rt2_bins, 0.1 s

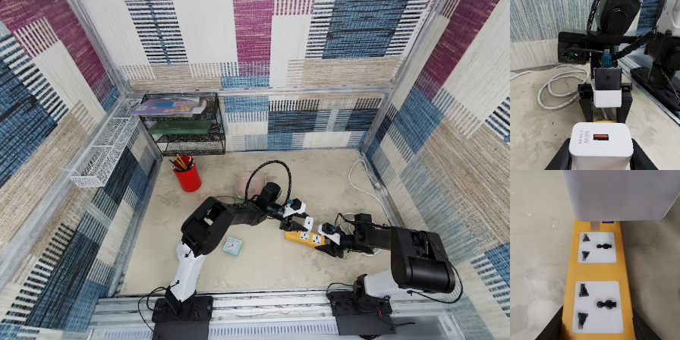R 214 -211 20, 27 77 -58, 94 -35 -3, 49. L 252 -146 116, -35 -91 -21, -93 35 0, 50. Camera -120 43 883, 65 0 -76, -3 -100 -2

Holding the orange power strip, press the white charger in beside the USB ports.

0 128 129 128 128 128 128 236 130 126 127 128 129 127 232
